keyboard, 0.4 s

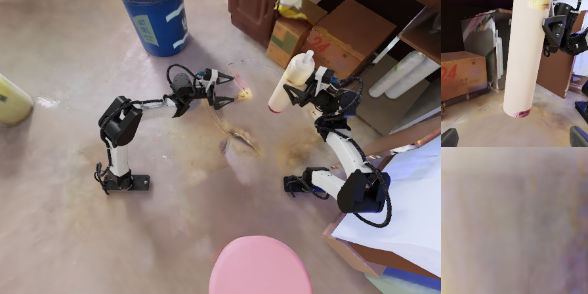R 246 605 465, -82 -20 54, 56 -5 83, 74. L 43 703 491, 99 -13 1, 1 -1 -100, 93. Camera 974, 0 94 34, 100 0 0

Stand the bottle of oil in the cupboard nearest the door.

R> d85 f2 s5 i4 e22 j2 x40 L> a5 f1
